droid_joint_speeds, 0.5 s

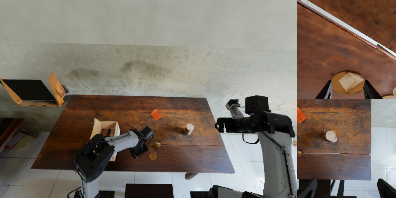R joints -12 77 98 -85 -5 -11, 275 -353 315, 45 0 -89, 0 -100 0, 95. L joints -42 109 65 -46 1 -72, 239 88 13, 0 -1 -100, 48 -88 1, 49. Camera -49 47 867, 67 -2 -74, 0 -100 3

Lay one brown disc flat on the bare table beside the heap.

[0.00, 0.00, 0.00, 0.00, 0.00, 0.00, 0.00, 0.00, 0.00, 0.00, 0.00, 0.00, 0.00, 0.56]
